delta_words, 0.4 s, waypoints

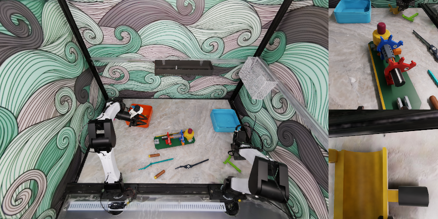R 498 859 352, 49 85 20, 0 23 -97, 5. L -116 692 491, 93 36 -5, -5 -2 -100, 35. Camera 887, 0 76 65, 100 -1 0

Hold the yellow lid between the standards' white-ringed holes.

R left 92 up 66 away 24 tipaway 9 ccw 26 tipright 5 close 5 L right 71 up 2 near 24 tipnear 28 ccw 2 tipleft 9 close 1
